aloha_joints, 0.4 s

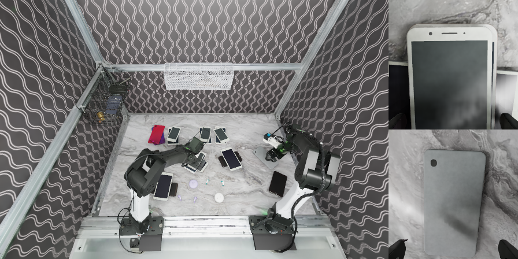R joints -20 106 75 -52 -13 -56, 351 -402 65, 18 16 -97, 59 -81 -3, 89. L joints -39 109 65 -25 -1 -6, 329 56 27, 30 -19 -93, -52 -86 0, 89. Camera -116 61 900, 62 -1 -78, -1 -100 0
[-0.685, 1.896, 1.140, -0.435, -0.023, -0.104, 0.99, -0.353, 1.858, 1.309, -0.901, -0.222, -0.983, 0.99]

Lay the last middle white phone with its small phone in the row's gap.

[-0.685, 1.896, 1.140, -0.436, -0.025, -0.105, 0.54, -0.345, 1.869, 1.246, -0.818, -0.216, -0.945, 1.00]
